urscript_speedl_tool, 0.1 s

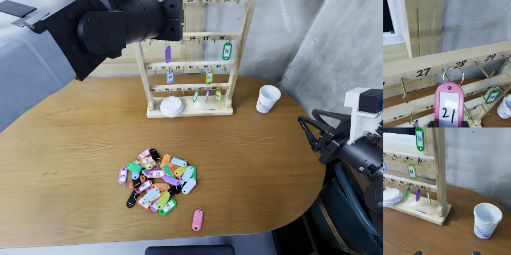R 261 329 252, -43 18 88, 90 1 44, 39. L -34 186 391, 34 37 87, 94 -12 -31, 21. Camera 548, 1 83 56, 100 -1 0

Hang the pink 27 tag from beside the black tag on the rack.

speedl(in_tool([0.000, 0.000, 0.000, 0.00, 0.00, 0.00]), a=5) # right
rq_move(148) # right
speedl(in_tool([-0.026, 0.006, 0.014, -0.04, 0.03, -0.02]), a=5) # left
rq_move(210) # left
